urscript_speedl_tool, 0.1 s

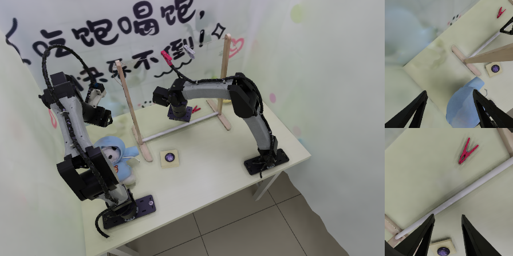R -51 797 625, 4 96 27, 98 1 -20, 51. L -349 638 502, 9 90 42, 97 2 -25, 79. Camera 878, 0 81 58, 100 0 0

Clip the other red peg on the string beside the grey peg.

speedl(in_tool([0.127, 0.022, 0.049, -0.10, -0.09, 0.46]), a=5) # right
rq_move(117) # right
speedl(in_tool([0.000, 0.000, 0.000, 0.00, 0.00, 0.00]), a=5) # left
rq_move(36) # left
